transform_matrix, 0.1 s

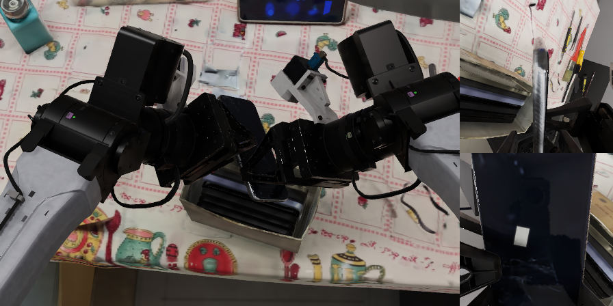R 235 -8 166, -10 76 -64, 20 -61 -77, 68. L 260 30 184, 20 -61 -77, 26 -72 64, 37. Camera 2 -2 861, 35 5 -94, 2 -100 -5
right matrix: 0.975 0.198 -0.100 0.235 0.203 -0.612 0.765 -0.008 0.090 -0.766 -0.636 0.166; gripper: 0.068
left matrix: 0.944 0.261 0.201 0.260 0.329 -0.723 -0.607 0.030 -0.014 0.639 -0.769 0.184; gripper: 0.037

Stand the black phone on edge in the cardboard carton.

right matrix: 0.975 0.199 -0.099 0.235 0.202 -0.611 0.765 -0.008 0.092 -0.766 -0.636 0.166; gripper: 0.028
left matrix: 0.937 0.276 0.213 0.264 0.349 -0.727 -0.592 0.030 -0.009 0.629 -0.777 0.182
